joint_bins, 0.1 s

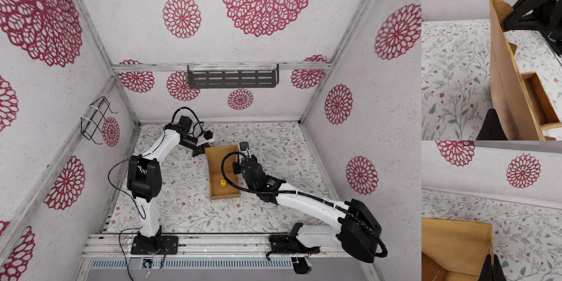R joints 49 74 46 6 35 12, 327 -75 232, 94 19 -29, 21 -98 3, 2. L joints -16 116 100 -58 58 70, 368 46 195, -10 -86 -51, -99 12 0, 0. Camera -126 41 891, 63 1 -78, -1 -100 -2

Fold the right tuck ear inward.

130 131 130 127 133 130 0 128 128 129 128 128 127 0
